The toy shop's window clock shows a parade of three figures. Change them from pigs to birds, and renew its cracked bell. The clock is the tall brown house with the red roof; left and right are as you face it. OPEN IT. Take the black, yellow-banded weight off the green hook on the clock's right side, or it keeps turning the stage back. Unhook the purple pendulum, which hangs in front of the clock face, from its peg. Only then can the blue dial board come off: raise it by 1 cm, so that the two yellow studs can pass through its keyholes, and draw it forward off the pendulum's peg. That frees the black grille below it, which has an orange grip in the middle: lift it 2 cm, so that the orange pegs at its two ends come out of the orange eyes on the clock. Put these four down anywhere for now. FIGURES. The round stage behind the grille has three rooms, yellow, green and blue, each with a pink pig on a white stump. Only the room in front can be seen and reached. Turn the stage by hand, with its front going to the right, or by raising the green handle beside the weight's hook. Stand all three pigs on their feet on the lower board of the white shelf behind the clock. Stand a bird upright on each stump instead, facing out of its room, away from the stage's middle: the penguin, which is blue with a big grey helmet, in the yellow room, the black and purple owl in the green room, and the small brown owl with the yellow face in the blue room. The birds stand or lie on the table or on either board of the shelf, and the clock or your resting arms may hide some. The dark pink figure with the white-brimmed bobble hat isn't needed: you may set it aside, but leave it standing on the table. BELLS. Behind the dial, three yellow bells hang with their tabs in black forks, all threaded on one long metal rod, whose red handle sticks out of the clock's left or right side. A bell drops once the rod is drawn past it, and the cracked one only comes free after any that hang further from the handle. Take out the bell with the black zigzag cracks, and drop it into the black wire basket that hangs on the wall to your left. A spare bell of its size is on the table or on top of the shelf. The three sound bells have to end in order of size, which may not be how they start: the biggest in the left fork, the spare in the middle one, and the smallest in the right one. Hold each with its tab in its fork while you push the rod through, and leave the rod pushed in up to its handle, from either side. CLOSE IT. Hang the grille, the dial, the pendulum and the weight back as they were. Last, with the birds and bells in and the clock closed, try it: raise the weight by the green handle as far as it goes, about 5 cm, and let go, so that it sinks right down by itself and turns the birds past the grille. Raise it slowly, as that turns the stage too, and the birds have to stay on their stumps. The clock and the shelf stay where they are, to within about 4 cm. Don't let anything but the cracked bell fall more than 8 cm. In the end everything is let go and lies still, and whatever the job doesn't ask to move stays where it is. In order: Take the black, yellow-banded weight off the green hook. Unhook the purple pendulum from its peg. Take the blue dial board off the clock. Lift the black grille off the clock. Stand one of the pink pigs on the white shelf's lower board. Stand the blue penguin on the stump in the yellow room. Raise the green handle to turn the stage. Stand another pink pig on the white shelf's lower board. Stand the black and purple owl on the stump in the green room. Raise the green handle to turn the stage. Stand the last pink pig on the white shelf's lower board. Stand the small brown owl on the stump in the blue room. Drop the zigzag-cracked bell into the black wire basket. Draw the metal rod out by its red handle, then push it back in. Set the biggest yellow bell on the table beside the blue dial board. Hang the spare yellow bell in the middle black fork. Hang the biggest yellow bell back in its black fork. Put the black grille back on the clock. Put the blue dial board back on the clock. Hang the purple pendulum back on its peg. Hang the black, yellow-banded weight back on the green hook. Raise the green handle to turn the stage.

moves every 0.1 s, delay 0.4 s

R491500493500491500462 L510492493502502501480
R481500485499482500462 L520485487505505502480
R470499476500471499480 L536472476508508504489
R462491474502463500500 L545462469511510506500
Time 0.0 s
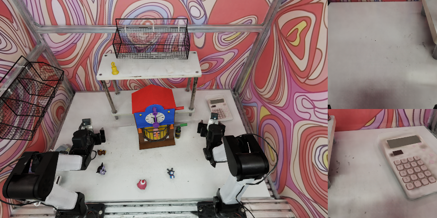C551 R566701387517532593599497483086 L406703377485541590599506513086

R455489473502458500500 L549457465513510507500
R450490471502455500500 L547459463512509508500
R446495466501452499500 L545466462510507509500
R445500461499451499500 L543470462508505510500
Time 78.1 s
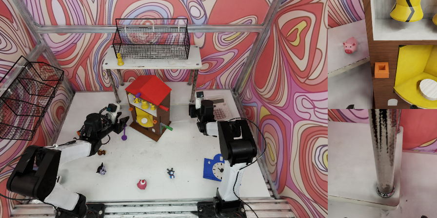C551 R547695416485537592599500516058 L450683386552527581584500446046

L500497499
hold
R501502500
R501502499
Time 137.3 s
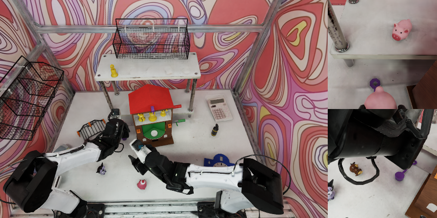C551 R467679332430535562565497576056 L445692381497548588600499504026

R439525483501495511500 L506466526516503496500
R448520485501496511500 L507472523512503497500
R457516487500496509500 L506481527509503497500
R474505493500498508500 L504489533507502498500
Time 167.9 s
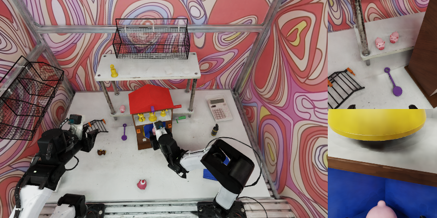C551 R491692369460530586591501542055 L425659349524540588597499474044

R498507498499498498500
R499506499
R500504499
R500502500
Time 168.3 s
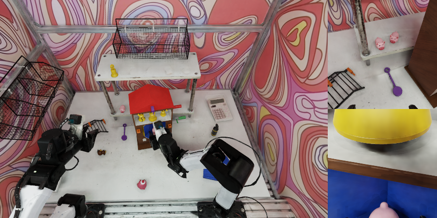C551 R490692369459530586590501543055 L425659349524540588597499474044

hold
hold
R501501500500500500465
R501501500500500500465
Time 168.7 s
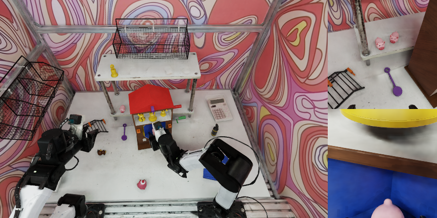C551 R489693369458531585589500545055 L425659349524540588597499474044

R501501500500500500481
R501501500500500500495
hold
hold
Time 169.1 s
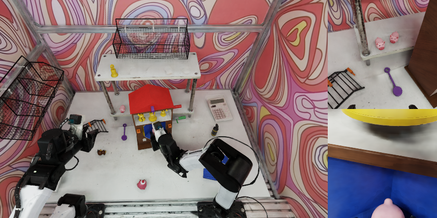C551 R489693369457531585589500545033 L425659349524540588597499474044

R501501499500500500506
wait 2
R501502499
R501502499
hold
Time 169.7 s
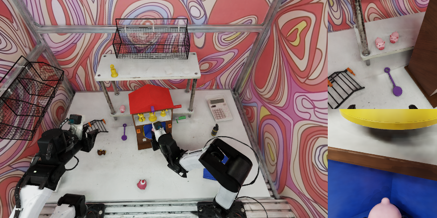C551 R489693369457530585589500545025 L425659349524540588597499474044

hold
hold
hold
R503493493 L499507501495492497500
R506486487 L497513502490484494500
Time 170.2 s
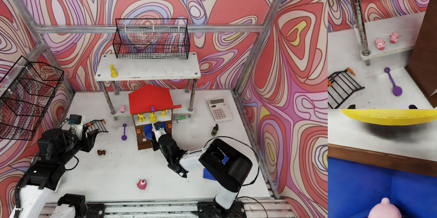C551 R490694369457531585589500545025 L425659349524540588597499474044

R515478473 L494522503484475490500
R522472462 L489526503479467487500
R534462469499500499500 L484525503478461485500
R544456482498500498500 L483524502478458485500
R554455497496498496500 L482526499478457485500
R557462502495494493500 L482527497478457485500
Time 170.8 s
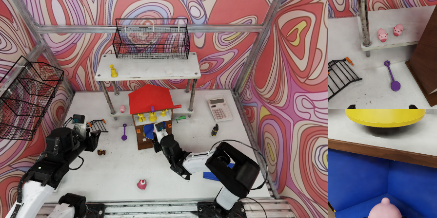C551 R492690364456530585589500546025 L426664350516549586599492486044

R549477509494489491500 L483527495477457485500
R539485512494485492500 L485526494477458485500
R530498518494481492500 L487526493477458485500
R525502523496478494500 L487528491476459486500
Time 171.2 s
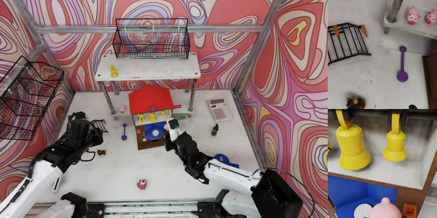C551 R508672361458525587590501543025 L424674353495569572595481525044

R524505533499475496500 L487529489475459486500
R524505540501473497500 L490529488475460485500
R525501545504472498500 L493529486474461484500
R526495547507471499500 L495528485473461484500
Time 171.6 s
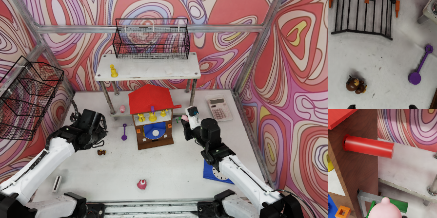C551 R528667370457532584589497546025 L421683355482585549574479564044

R527493547509471499500 L497527484473461483500
R528496545508472499500 L498527483472462483500
R521502542505474500500 L500530480476470487500
R515507539503476501500 L502533479481478490500
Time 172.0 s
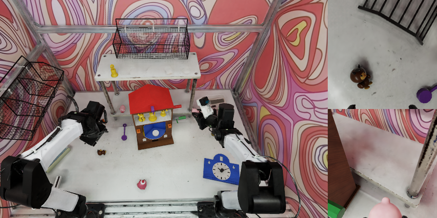C551 R542674387445539574580498560025 L418692357481596522541487591044

R501516538500478503500 L505522479487488494500
R491523539498479504500 L504513481490493497500
R475532539495482506500 L503505485492496498500
R461536538493484508500 L502504486493497499500
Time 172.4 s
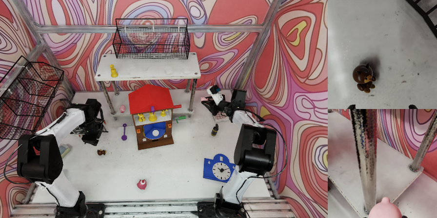C551 R556676407432535565566491574025 L415702357493600497507503600044

R456531528493486508500 L501504485493498499500
R459523522493489508500 L500504485493498500500
R475508510494493507500 L500504486493498500500
R488497502495496506500 L500503488493499500500
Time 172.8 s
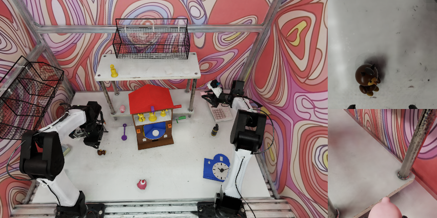C551 R557685425423534554553489584025 L416705356497600493501507600044

R487496500495498505500 L500501490495499500500
R482499503496498504500 L500500494
R476503507496498504500 L500499497
R471508510496498503500
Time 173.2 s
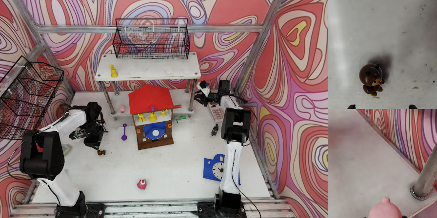C551 R546695433417532545545493589025 L417706354497599490499510600044

R469511511496498503500
R471511511496499502500
R480508509497501502500
R488506508497501501500
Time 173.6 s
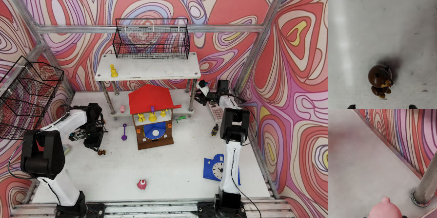C551 R543695434416531544545494589025 L417707352497599486498514599044

R493505506497501501500
R496508504497501501500
R496507502496501501500
R496505501497501501500
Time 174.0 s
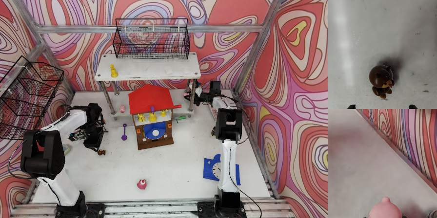C551 R535699437414530542543496590025 L417707352497599486498514599044

R495504499496500501500
R495505499496500501500
R495506498495500501500
R495506498495500501500
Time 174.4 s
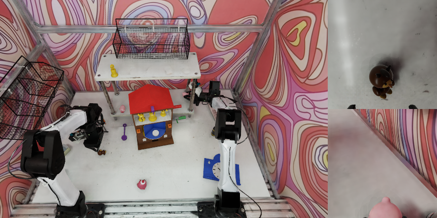C551 R535699438415530543544495590025 L417707352497599486498514599044

R495505498495500501500
R496505498496500501500
R498504499
hold
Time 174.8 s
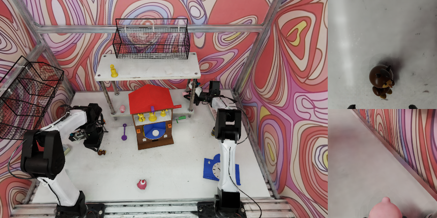C551 R535699438415530543544495590025 L417707352497599486498514599044

hold
hold
R501498501
R501498501
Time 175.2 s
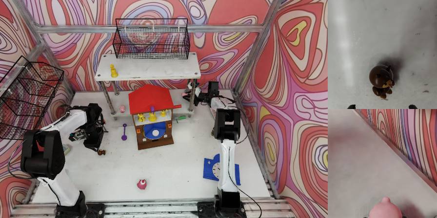C551 R533701438415530542544498590025 L417707352497599486498514599044

R501497501
R501498501
R501498501
R501498501
R501498500
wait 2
R500499500501500500535 L498510499504498502528
R500499500501500500535 L497521497509495505528
R500499500501500500520 L497528498508494505514
L496527505508495505500
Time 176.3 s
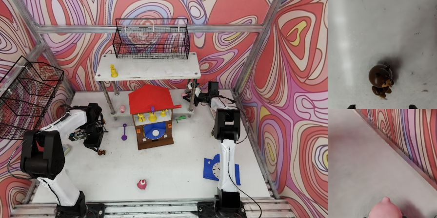C551 R533701438415531542544499590025 L417706352497599486498514599044

R510495494 L497526512507497503500
R520491489 L497528510505499503500
R530485483 L498521508503500503500
R537476479 L498515506501500503500
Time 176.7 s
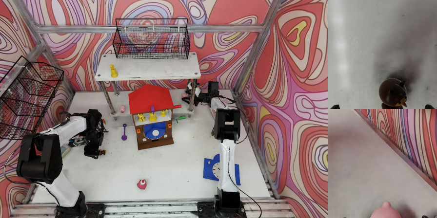C551 R533701438415530542544498590059 L416713348496599489493511599071

R540463473500501502500 L498509505
R538450469501501504500 L498508503
R534436461501503507500 L498508501
R533427457501505510500 L498508500498501502500
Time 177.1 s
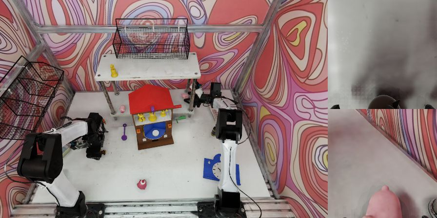C551 R539702436415531543545500589059 L415718350495600495491505600071

R523433454498508513511 L499506499
R515441456496510516511 L499503500
R503455459493511518506
R496463462492511519500
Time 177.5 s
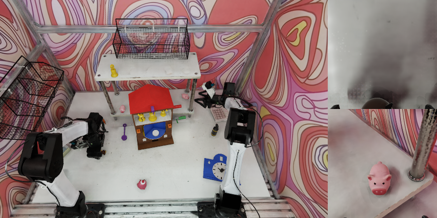C551 R553693427418531548551504586059 L415719351495600496491504600071

R492468464491513519500
R490469466490515519500
R488469465489518520500 L501500500500500500460
R486470464488521521500 L501500500500500500460
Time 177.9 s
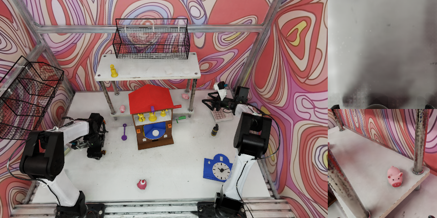C551 R559680413421523556561519577069 L415720351494600495491505600071

R483472459486523523500 L500500500500500500470
R483473456484525525500 L500500500500500500490
R484473455483528527500 L500500500500500500494
R486476455482529528500 L500500500500500500494
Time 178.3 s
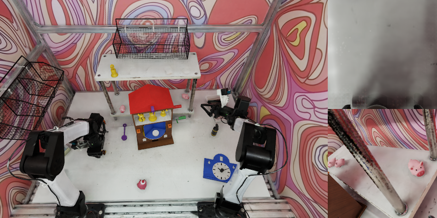C551 R555677399426518565565543562069 L415721351493600495492505600042

R487479457481530529500 L500500500500500500494
R489485458479530530500 L500500500500500500504
R490492466478529530500
R491500472477528529500
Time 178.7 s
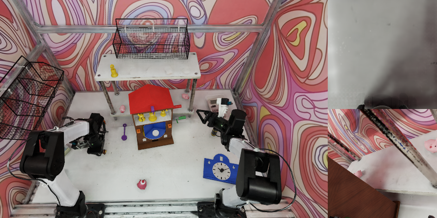C551 R546672382438516576563568537069 L415721351493600495492505600028

R491504484479527527500
R491506490481527525500
R488499500485527525500
R485487508491528525500
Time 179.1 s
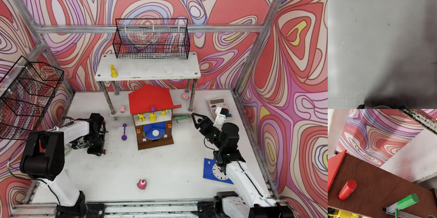C551 R537662366450512586547587515069 L415721351493600495492505600028

R486475517498527523500
R487468521502526522500
R500472517505521517500
R508472510507516513500
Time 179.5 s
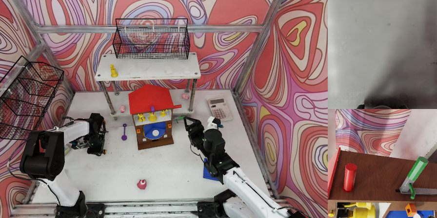C551 R526665361460520590527596490069 L415721351493600495492505600028

R513476505507511509500
R510481503505507505500
R507483502504505504500
R505484501504503503500
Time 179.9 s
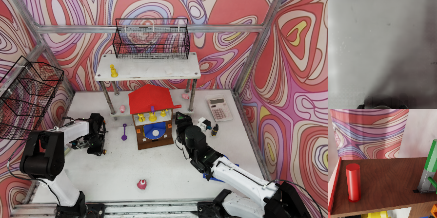C551 R518663366474520594510598482069 L415721351493600495492505600028

R504486501504502502500
R503489500503501502500
R501493500
R500496499
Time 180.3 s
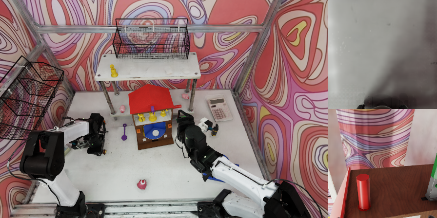C551 R520660367479517596505599484069 L415721351493600495492505600028

hold
hold
hold
R499502500
